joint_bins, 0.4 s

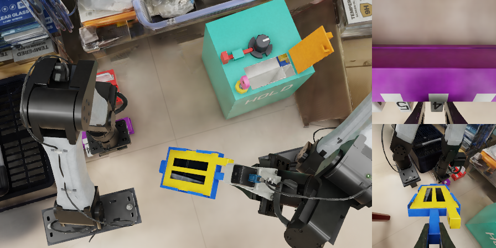R joints 128 38 41 -63 47 50, 3 -57 376, 36 72 -60, 90 -43 2, 14. L joints -18 126 30 -1 3 -21, 167 188 28, -14 -1 -99, 6 -100 0, 27. Camera -8 36 1157, 16 -4 -99, -23 -97 0

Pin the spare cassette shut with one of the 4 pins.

128 128 128 128 128 128 0 129 128 128 128 128 129 50
